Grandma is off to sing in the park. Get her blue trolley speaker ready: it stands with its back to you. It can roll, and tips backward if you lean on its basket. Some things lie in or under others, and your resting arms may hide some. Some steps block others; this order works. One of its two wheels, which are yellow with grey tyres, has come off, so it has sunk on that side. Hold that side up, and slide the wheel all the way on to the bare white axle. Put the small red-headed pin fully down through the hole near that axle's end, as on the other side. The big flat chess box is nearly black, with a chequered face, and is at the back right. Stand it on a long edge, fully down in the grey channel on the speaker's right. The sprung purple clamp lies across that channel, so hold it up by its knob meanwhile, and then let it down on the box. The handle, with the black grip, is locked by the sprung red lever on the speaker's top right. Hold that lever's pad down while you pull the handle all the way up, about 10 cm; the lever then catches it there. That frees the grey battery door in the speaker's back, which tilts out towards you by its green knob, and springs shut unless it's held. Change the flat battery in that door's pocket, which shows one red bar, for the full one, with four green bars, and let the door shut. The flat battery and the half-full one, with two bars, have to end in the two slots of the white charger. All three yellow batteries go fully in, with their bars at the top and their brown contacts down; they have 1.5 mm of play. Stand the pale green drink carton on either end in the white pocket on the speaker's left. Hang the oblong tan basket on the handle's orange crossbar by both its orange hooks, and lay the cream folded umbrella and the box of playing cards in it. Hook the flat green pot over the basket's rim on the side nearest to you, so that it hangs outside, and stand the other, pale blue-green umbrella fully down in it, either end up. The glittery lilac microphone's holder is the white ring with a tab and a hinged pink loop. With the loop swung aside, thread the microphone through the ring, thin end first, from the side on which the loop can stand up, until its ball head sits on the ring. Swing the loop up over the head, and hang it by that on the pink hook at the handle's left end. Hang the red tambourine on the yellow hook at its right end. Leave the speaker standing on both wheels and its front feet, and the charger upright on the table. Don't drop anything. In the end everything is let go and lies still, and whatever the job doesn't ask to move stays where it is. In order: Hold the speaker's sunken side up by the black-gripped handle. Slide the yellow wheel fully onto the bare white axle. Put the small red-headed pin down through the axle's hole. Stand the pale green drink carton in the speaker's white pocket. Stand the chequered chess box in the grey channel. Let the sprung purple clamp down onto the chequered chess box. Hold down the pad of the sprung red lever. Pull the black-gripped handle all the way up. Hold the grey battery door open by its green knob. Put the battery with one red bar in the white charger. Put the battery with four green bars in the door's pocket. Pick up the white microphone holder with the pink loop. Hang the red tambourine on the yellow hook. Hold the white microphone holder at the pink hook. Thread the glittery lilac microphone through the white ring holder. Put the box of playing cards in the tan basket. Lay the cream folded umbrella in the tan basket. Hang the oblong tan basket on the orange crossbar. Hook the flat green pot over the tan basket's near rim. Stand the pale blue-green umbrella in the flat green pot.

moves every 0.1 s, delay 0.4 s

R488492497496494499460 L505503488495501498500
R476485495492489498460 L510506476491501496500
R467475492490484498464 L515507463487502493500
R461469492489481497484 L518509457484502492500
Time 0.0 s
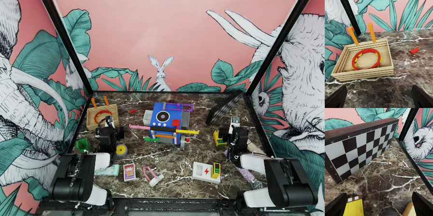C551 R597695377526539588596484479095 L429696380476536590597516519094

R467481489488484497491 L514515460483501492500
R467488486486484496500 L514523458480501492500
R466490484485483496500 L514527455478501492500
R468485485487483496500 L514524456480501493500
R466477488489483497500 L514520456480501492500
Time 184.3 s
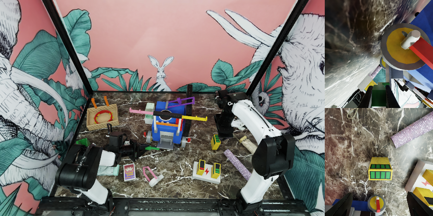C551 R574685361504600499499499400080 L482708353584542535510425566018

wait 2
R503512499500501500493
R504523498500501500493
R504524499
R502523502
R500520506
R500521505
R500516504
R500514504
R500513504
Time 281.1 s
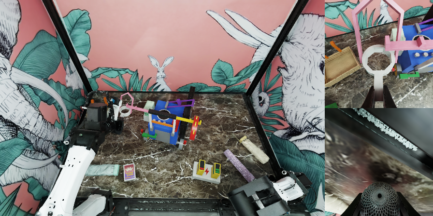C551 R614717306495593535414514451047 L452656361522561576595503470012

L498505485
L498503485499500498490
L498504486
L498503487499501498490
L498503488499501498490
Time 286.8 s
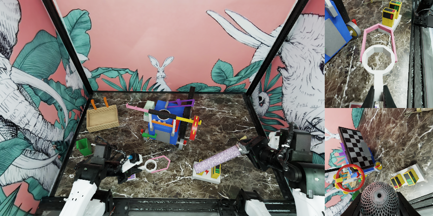C551 R576645324470569566555569453047 L476687315579558520525500403012

R467457515526474498490
R466456515526475499490
R464455514527474499490
R464454513527475500490
R464455512527475501490
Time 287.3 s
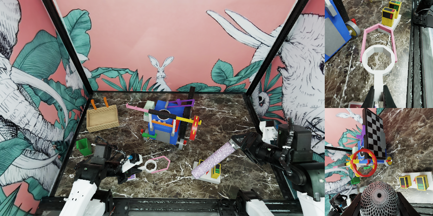C551 R567638326455560566567572480047 L476687315579558520525499403012

R463455511527475501490
R462456511528474502490
R461456509528474502490
R460457508529474503490
R459457506529474503490
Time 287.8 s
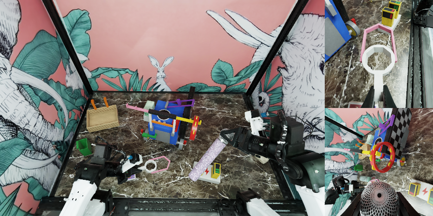C551 R555633329438552559571569513047 L476687315579558520525499403012

R459457505529474504490
R458458504529474504490
R458460503528474505490
R457460500529473505490
R457460499529473506490
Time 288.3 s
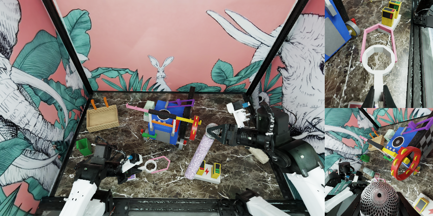C551 R542629332424546546565562545047 L476687315579558520525499403012

R456462497528473506490
R456464496528473507490
R455466493527473507490
R455468492527473507490
R454469489526473508490
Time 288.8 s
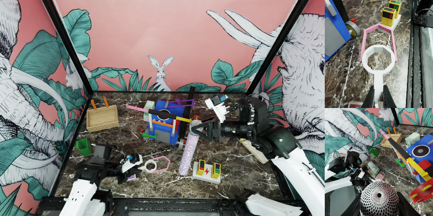C551 R526627334414542529548549573047 L476687315579558520525499403012

R454470487526473508490
R454472483525473508490
R454473482524473509490
R468474486519480509490
R473476485517482509490
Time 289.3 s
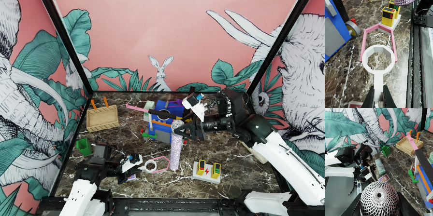C551 R509626332409540508522533592047 L476687315579558520525499403012

R476477484516484509490
R475478482515483508490
R478481485512485507490
R482482488510487507490
R485483489509489507490
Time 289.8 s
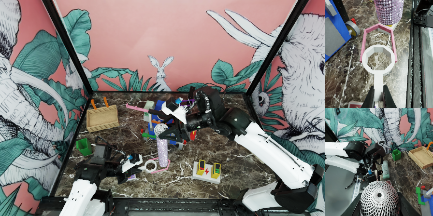C551 R496624327408539493499517599047 L476687315579558520525499403012

R487482489508490507490
R487482490507490507490
R488481491507491508490
R488482491506491507490
R488483490506491507490
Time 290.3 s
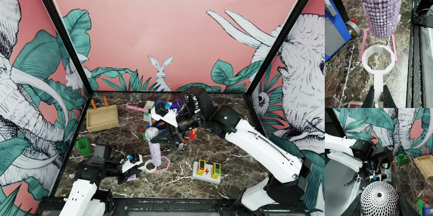C551 R489625323410541485487509599047 L476687315579558520525499403012

R490482492506492508490
R493482494505493508490
R495482495504494508490
R495482496503495507490
R495482496503495507490
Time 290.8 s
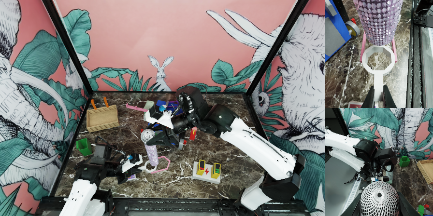C551 R486625321411542481481506598047 L476687315579558520525499403012

R495482496503495507490
R496484496503496507490
R497489497503497505490
R497493499502499504490
R498495500
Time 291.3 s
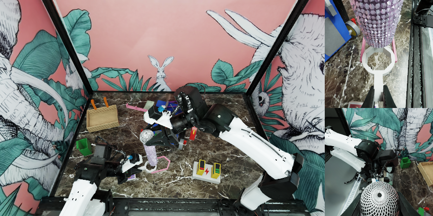C551 R485623321411540479479504598047 L476687315579559520525499403012

R499497501
hold
hold
hold
hold
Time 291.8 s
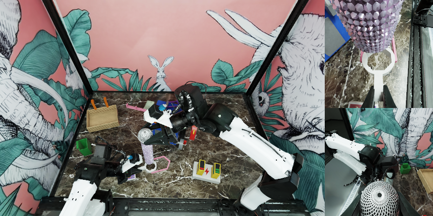C551 R484620320409536478476500597047 L476687315579559520525499403012

R501502500
hold
R501502500
R501502500
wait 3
R501498500
R501498500
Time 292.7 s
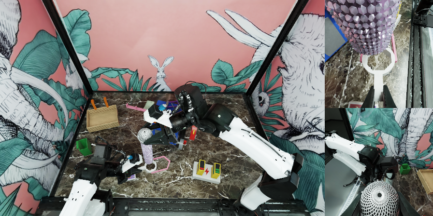C551 R484621320410536477476501597047 L476687315579559520525499403012

R501498500 L499493501
R501498500 L498487502501500500490
R501498500 L497482502
R501498500 L497481500
R501498500 L497483498500501500490
R501498500 L497483497
L498486496
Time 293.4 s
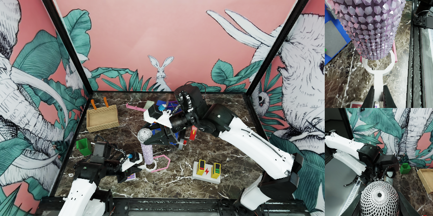C551 R484621320410536478476501597047 L476683316579558521525501403012

L499488496
L500489495
L500488495
L501487495
L501487495
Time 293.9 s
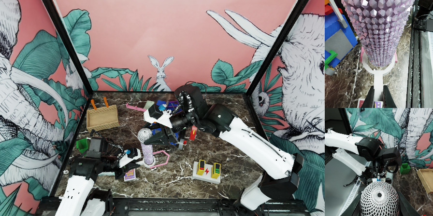C551 R484620320410536478476501597047 L475676317578559522525503403012

L501487495
L501488496
L501492496
L501496496
L501499495
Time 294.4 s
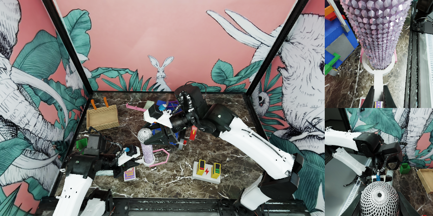C551 R484620320410536478476501597047 L474670317577559522525503403012

L501499496
L501499497
L501499497
L502498497
L502499498
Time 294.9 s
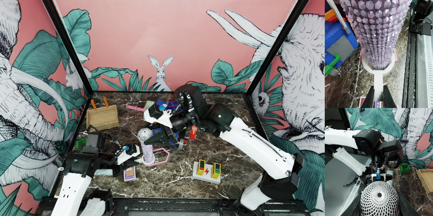C551 R484620320409536478476501597047 L474669317577560521525502403012

L501499499
hold
hold
hold
hold
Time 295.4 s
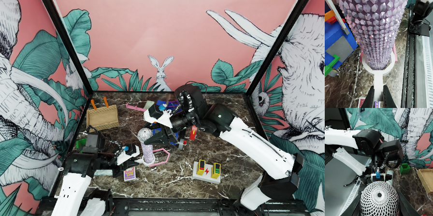C551 R484620320410536478476501597047 L475669316579558520524501403012

hold
R500507500 L499490501
R500513500 L499480501
R500520500 L498470502
R498524501 L498467501500500499490
R497526501 L498474499
R498527501 L499482498
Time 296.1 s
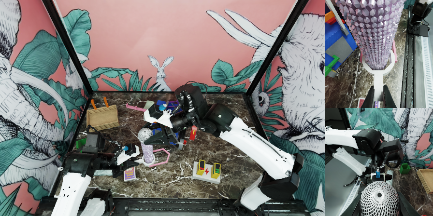C551 R485621320409536478476501597047 L474666316579558520524501403012

R499527501 L499487497
R499525500 L499489498
R499524500 L499488499
R499524500 L499488500
R499525500 L499492500
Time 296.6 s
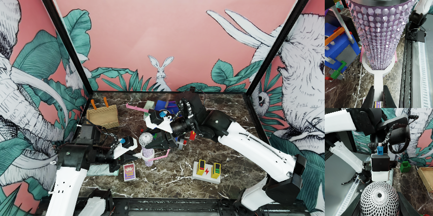C551 R485629320409536478477500597047 L474656317580557520524501403012

R499525500 L499496500
R499524500
R499522500
R500518499
R500513499
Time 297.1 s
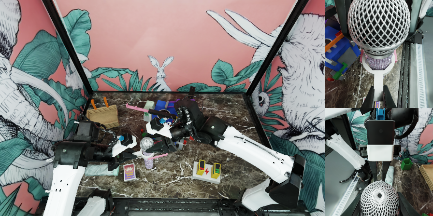C551 R485637320409536478477500597047 L474652317580557520524500403012

R500511499
R500512499
R500514499
R500516498
R500516498
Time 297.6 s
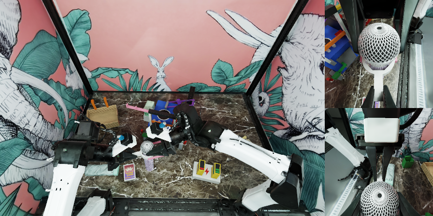C551 R485642320409536478477500597047 L474651317580557519524499403012

R501515498498499498490
R501515499497499497490
R501514498497499497490
R501514497497499497490
R501514497497499497490
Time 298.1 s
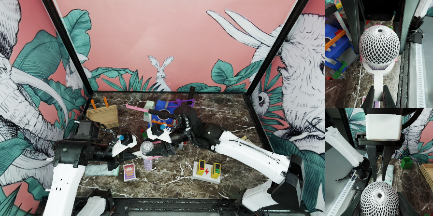C551 R484643320409535479477497597047 L474652317579558519524499403012

R501514498497499497490
R502514498497499497490
R502513497497499497490
R502512497497499496490
R502510497497499496490
R502509497497500496490
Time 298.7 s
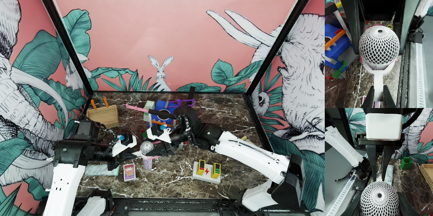C551 R484643320408534479477497597047 L474652317579559519524499403012

R502508498497500496490
R502507499497500497490
R502507499498500497490
R501507498498500497490
R501506498498500498490
